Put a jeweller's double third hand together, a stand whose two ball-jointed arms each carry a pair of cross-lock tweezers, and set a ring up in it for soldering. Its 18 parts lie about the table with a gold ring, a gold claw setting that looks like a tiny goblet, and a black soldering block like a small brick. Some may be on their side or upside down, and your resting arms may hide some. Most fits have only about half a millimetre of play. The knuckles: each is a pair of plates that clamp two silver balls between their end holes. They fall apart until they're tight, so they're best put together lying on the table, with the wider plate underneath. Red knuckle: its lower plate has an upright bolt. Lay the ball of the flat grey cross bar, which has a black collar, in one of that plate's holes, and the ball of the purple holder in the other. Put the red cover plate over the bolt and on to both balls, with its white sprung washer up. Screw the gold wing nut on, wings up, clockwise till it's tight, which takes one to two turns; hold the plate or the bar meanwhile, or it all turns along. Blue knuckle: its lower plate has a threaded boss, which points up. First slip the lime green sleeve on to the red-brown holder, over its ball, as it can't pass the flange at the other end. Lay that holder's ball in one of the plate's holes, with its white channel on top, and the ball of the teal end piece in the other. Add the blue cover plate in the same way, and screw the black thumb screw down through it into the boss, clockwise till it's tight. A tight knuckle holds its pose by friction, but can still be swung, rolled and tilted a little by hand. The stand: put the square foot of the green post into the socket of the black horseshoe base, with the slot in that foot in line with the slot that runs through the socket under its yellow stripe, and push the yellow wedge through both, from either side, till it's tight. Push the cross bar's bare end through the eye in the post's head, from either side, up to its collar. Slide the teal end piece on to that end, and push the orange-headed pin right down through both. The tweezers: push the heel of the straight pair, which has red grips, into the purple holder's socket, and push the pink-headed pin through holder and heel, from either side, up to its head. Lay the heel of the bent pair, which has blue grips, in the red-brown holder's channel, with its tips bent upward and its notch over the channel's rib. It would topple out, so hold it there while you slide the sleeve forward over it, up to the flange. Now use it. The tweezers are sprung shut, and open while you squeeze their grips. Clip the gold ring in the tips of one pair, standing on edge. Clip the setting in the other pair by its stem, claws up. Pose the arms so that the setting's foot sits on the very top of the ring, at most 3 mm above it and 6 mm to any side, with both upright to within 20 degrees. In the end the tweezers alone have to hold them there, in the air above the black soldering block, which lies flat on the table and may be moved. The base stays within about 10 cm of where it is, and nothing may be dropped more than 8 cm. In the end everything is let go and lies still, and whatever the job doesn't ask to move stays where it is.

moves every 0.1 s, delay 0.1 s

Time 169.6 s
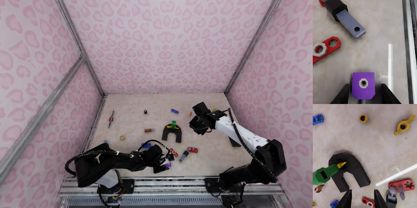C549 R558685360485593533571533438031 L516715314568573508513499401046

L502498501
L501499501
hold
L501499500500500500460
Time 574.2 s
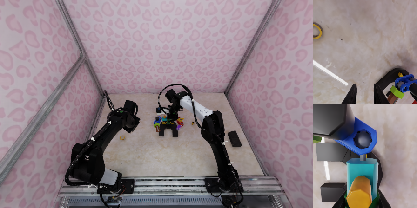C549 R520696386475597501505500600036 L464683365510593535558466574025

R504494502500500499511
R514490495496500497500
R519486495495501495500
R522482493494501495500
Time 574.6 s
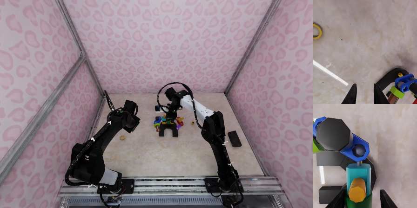C549 R517691388470595506504494600047 L464683365510593535558466574025

R522490493493502494500
R525505486489502491500
R525521481486501489500
R523527480485501489500
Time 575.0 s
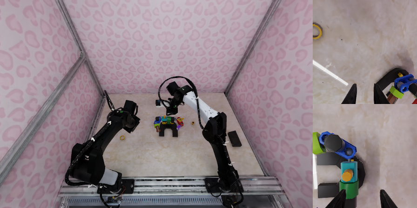C549 R517681391466593514505487599047 L464683365510593535558466574025

R522528481486501489500
R521528482486501489500
R520526483487501490500
R517525485488501491500
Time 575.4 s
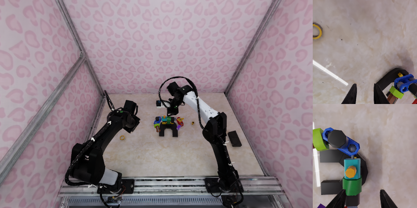C549 R519681389468594511504490599047 L464683365510593535558466574025

R513523487490501492500
R509519489492500493500
R506512492495500495500
R504504495498500498500
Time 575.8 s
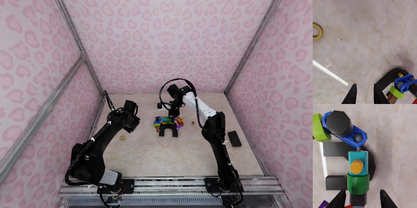C549 R522687387473596503505498600047 L464683365510593535558466574025

R501499498
R500497500
R498493502
R498492503
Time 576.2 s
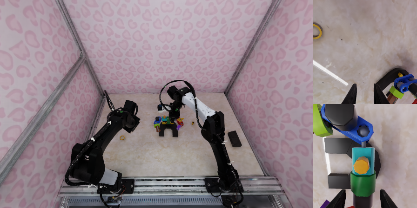C549 R523689386476597500505501600047 L464683365510593535558466574025

R498492503
R498492503
R498493503
R498493502
R499493502
R499493501
R499494501
R499496500
R499498500
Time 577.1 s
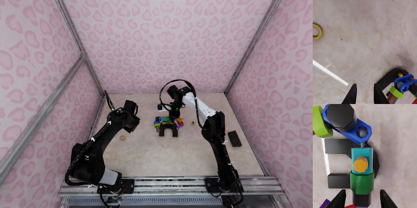C549 R523688386475597502505500600047 L464683365510593535558466574025

hold
hold
hold
R512495507500504499500
R524489514501509499500
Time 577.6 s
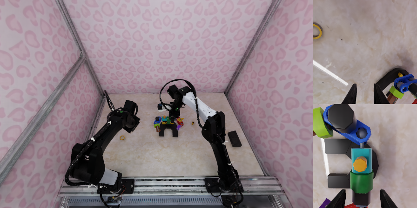C549 R523687386475597502505499600047 L464683365510593535558466574025

R534485520501512499500
R544490519499515497500
R547494515498517496500
R546499510496517495500
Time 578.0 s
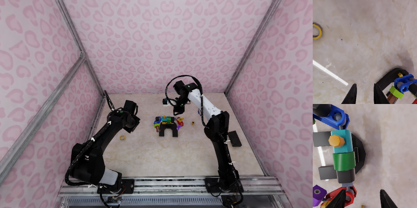C549 R533683393474596508516496599047 L464683365510593535558466574025

R533502503496513496500
R534506501495514495500
R538508500494515495500
R544509502494517495500
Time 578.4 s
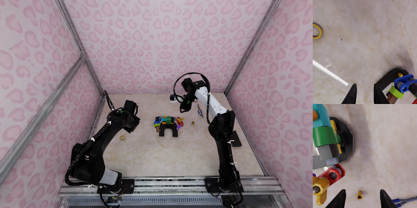C549 R544681397478597511529496596047 L464683365510593535558466574025

R535508500494514496500
R537509499494515495500
R538509497494515495500
R543510496493517495500
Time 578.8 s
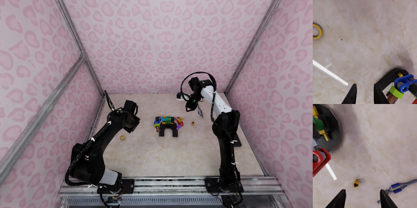C549 R556682399482598512542497591047 L464683365510593535558466574025

R533508496494513496500
R536509495494514496539
R538511492493515495539
R542511490492517495522
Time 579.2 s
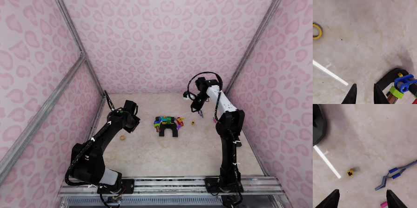C549 R568682400486598511554498584075 L464683365510593535558466574025

R546511489492519495500
R549512487492520495500
R547512485492519495500
R545512484492518495500
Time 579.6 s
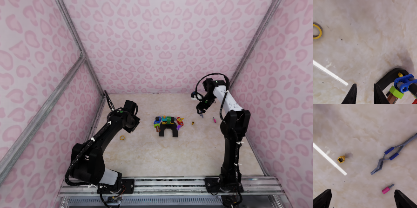C549 R582684398491599508568500574086 L464683365510593535558466574025

R544512484492518495500
R543513483492518495500
R543513480492519495500
R543513477491519495500
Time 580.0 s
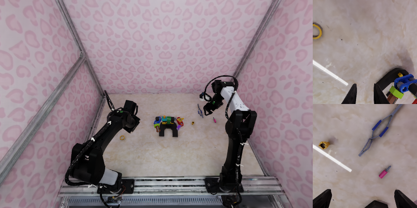C549 R596686395496600504579501561086 L464683365510593535558466574025

R541513478492519496500
R541513476492519496500
R539514473491519496500
R537514472491518496500
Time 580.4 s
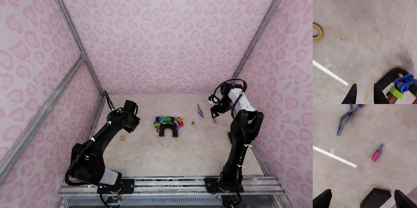C549 R609689389499600498589502545086 L464683365510593535558466574025

R536514471491518496500
R535515468491518496500
R534516468491518496500
R532516466491518496500
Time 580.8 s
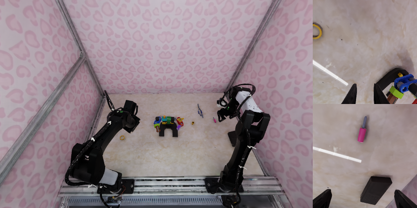C549 R621692381500600492596502529086 L464683365510593535558466574025

R531517464491517496500
R528517464491516496500
R520513472492512497500
R513514476493510498500
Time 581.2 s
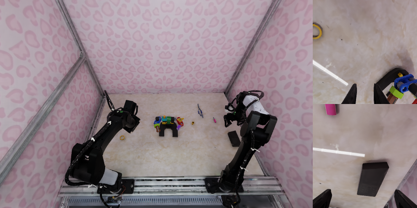C549 R631696371500599485599501512086 L464683365510593535558466574025

R508515477493508498500
R505517475493507499500
R505515478493506499500
R506512480494506499500
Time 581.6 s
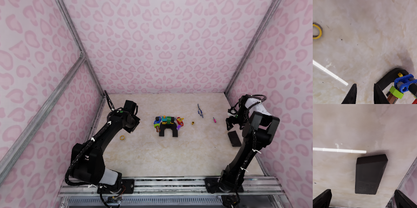C549 R633699366500598481600501506086 L464683365510593535558466574025

R505510483495505499500
R503510483494505499500
R503509484494504499500
R503509484494504499500
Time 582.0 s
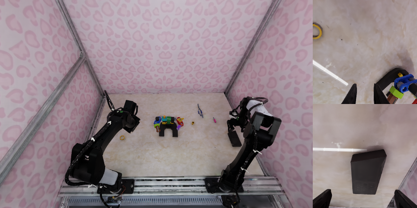C549 R635701363500598480600501502086 L464683365510593535558466574025

R503510482494504499500
R501509484494504499500
R500507487495503499500
R500505490496502499500
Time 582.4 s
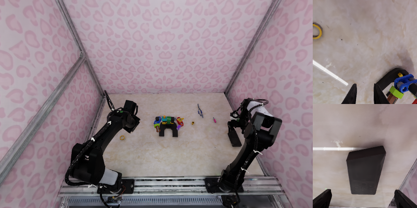C549 R636702361500598478600500500086 L464683365510593535558466574025

R499505490496502500500
R499505489495502500500
R499505489495502500500
R499504490496502500500
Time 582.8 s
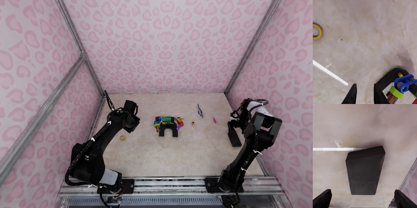C549 R636703360500598478600500499086 L464683365510593535558466574025

R499503492497501500500
R499501495
R500500498
R500499499
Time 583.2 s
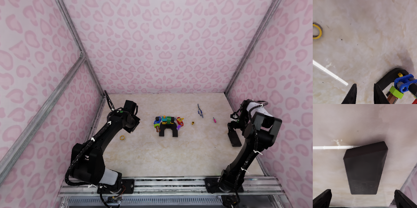C549 R636704358500597476600500498086 L464683365510593535558466574025

hold
R500508498499501501500
R501515498
R502519498
R502521500
R502520502
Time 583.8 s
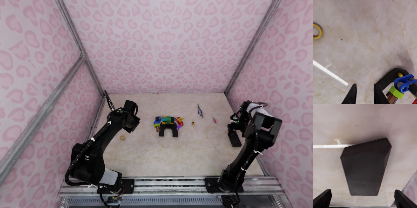C549 R636706356499596474600500497086 L464683365510593535558466574025

R502520502
R502519503
R502519503
R501519502
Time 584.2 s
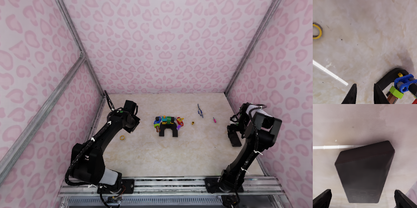C549 R636709356499597475600500496086 L464683365510593535558466574025

R501517502
R501515502
R501515502
R501514501
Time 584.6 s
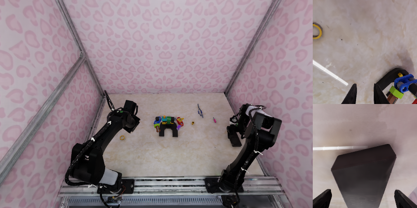C549 R636711356500597475600499496086 L464683365510593535558466574025

R500513501
R500512502
R500512501
R500512501
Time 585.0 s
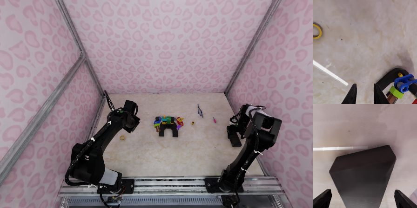C549 R636711356500597476600499496086 L464683365510593535558466574025

R500511501
R500507501
R500503501
hold
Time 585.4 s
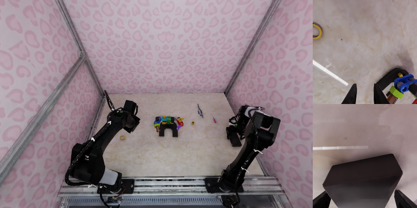C549 R636714356499597474600500496086 L464683365510593535558466574025

R499500500500500500460
R499500500500500500460
R499500500500501500460
R499500500500500500460
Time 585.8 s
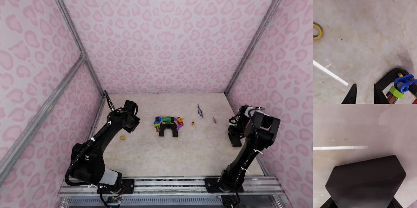C549 R636714356499597475600500497057 L464683365510593535558466574025

R499499500500500500460
R499500500500501500460
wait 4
R497483498500500500490
R494467497501499500490
R481450491502496499490
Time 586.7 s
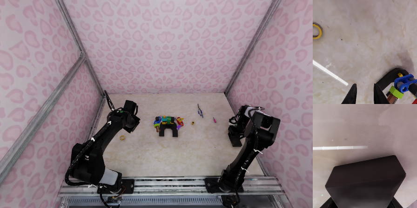C549 R636714356499597474600500497057 L464683365510593535558466574025

R470434488505493498490
R455432489507486497490
R444441487505482498490
R445459486501480499490
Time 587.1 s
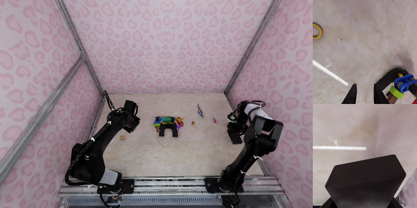C549 R627698355504598480600497507057 L464683365510593535558466574025

R451472488500481500490
R462479490500485500490
R463480492501484500490
R461480494502482500490
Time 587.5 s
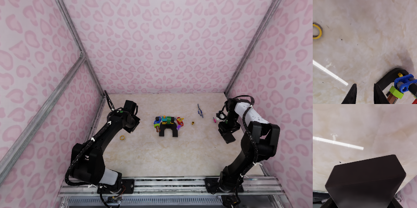C549 R611691353508598482596497527057 L464683365510593535558466574025

R466482494502484500490
R465483493502483500490
R464484492502482500490
R470486493501484500490
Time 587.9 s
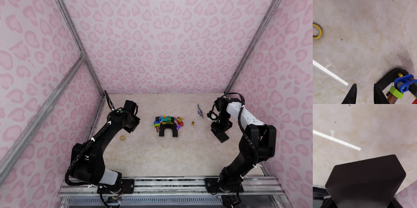C549 R598689353511598484590497544057 L464683365510593535558466574025

R467486492501482500490
R466486492502481500490
R472486493502483500490
R468486493503481500490
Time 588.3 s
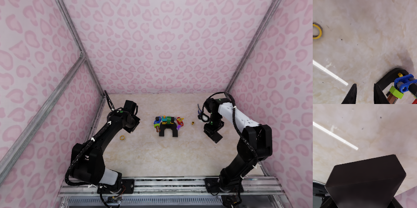C549 R586688352514598486580498560057 L464683365510593535558466574025

R467487492503481500490
R473487494503484500490
R469488492503482500490
R467488493503481500490
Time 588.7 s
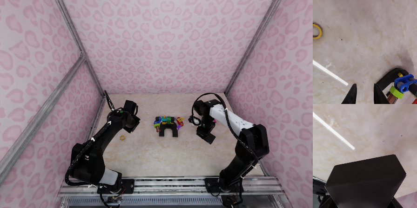C549 R575688349516598488567498574057 L464683365510593535558466574025

R472489494503483500490
R467490493502482501490
R466492494502482500490
R469493495502483500490
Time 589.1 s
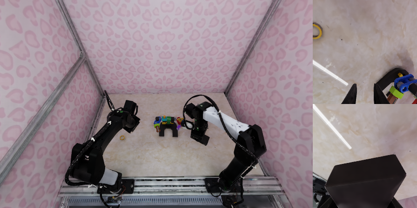C549 R564687346518598492553497585057 L464683365510593535558466574025

R465496493501482500490
R465498492501481500490
R466498494501483500490
R464500493502482500490
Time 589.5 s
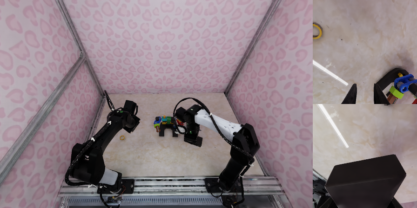C549 R553689342520598494536498593057 L464683365510593535558466574025

R462501493502482500490
R461502493502482501490
R460506493502483501490
R460509494502484501490
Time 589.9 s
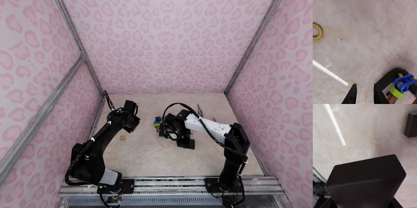C549 R542692337523597496518500598057 L464683365510593535558466574025

R459511494502484501490
R468506498502488501490
R470510501502490501490
R472512504502491501490
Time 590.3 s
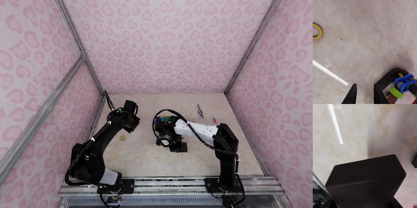C549 R531697334525597498504501600057 L464683365510593535558466574025

R471516504502491501490
R472515503502491501490
R479506504502493501490
R483503506502495502490
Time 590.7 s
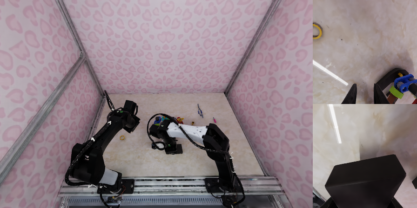C549 R524705333526596499498502600057 L464683365510593535558466574025

R487503507502496502490
R489505506502496501490
R489505506502496501490
R489503506502496501490
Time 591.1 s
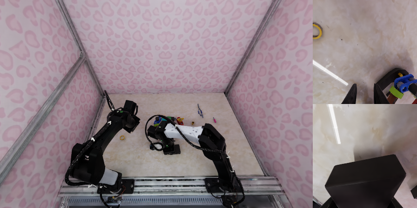C549 R522708334527596499496502600057 L464683365510593535558466574025

R488502506503497502490
R488501506503497502490
R489502505502497502490
R490500505502497501490
